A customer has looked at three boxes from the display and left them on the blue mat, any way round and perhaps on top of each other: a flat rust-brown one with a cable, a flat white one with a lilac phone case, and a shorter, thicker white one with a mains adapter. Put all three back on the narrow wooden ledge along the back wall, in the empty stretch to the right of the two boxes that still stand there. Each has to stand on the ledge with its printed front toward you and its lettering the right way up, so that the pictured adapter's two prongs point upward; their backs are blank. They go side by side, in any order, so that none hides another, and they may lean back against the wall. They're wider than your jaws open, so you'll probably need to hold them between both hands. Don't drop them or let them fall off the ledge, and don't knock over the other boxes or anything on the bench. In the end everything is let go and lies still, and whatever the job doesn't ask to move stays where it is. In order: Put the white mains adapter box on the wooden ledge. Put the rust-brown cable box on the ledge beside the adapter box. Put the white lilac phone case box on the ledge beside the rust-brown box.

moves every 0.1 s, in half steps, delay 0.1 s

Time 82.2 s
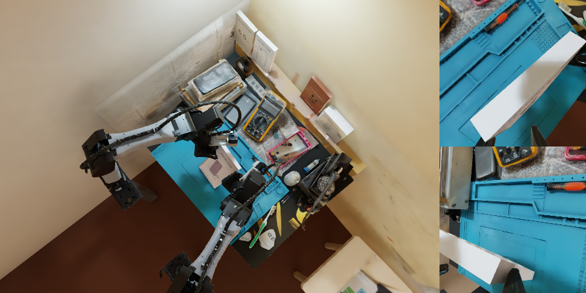C578 R504812295495578562566549443000 L489809312541588475497474404035

R473450510529494480500 L482476475509504485500
R475452510529494480500 L484478475509504487500
R477454510531494482500 L484480477507502486500
R477454509531494480500 L484482477509502487500
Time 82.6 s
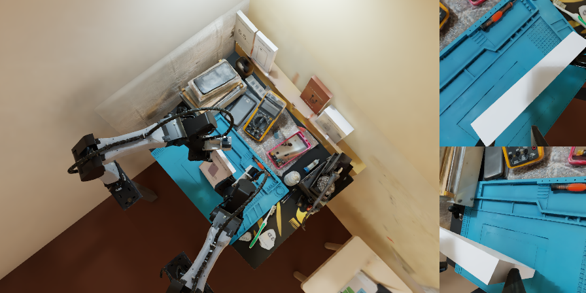C578 R500811292501573568571547448000 L484807309545587478494478403035

R477454509531494480500 L484484477507502484500
R477454510531494480500 L485488479507500486500
R477462510529494482500 L485494479507500486500
R477468509527494484500 L485500479507500488500
